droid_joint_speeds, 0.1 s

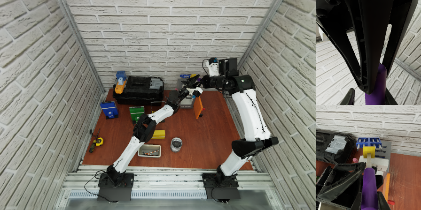R joints 13 100 127 -64 -3 4, 439 -195 406, 76 24 -61, 22 -97 -10, 20. L joints -42 148 129 59 17 49, 474 -183 392, 36 -71 61, -17 -69 -70, 34. Camera -117 68 885, 62 0 -78, 0 -100 1

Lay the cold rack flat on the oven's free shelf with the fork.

[0.03, -0.04, -0.05, 0.10, 0.08, 0.07, 1.00, -0.01, 0.00, -0.01, 0.01, -0.03, 0.02, 0.41]
